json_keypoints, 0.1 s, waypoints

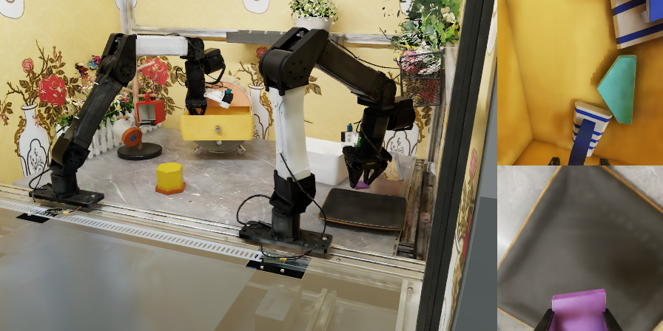R 211 -430 93, 19 15 -97, 61 -80 -1, 35. L 450 136 148, 25 9 -97, -90 -35 -26, 27. Camera -887 -568 528, 87 34 -34, 37 -93 0
{"right": {"points": [188.8, -448.2, 209.6, 194.5, -408.2, 93.3, 227.9, -452.1, 92.9]}, "left": {"points": [420.1, 125.1, 263.5, 428.4, 127.7, 141.6, 470.8, 144.1, 153.9]}}

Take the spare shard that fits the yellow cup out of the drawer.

{"right": {"points": [189.7, -449.0, 210.4, 197.2, -411.6, 94.1, 226.2, -449.7, 93.6]}, "left": {"points": [423.4, 126.3, 251.7, 432.7, 128.1, 129.8, 474.8, 145.0, 142.3]}}
